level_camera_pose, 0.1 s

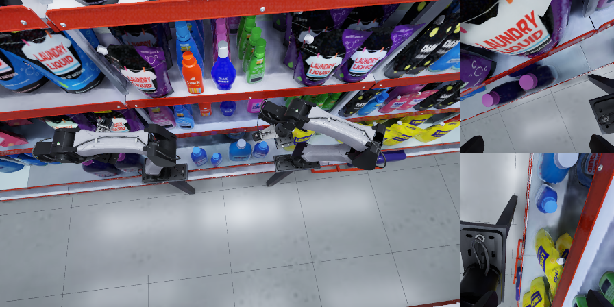R 196 817 320, 1 99 11, -24 -11 96, 79. L -469 747 249, -15 90 42, 92 29 -28, 92. Camera 1288, 0 96 29, 100 0 0
R549704330501599511476489596079 L383687312485590542592529472092

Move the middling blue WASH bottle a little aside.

R543712332510598520469484594078 L390688312486593533586528458092
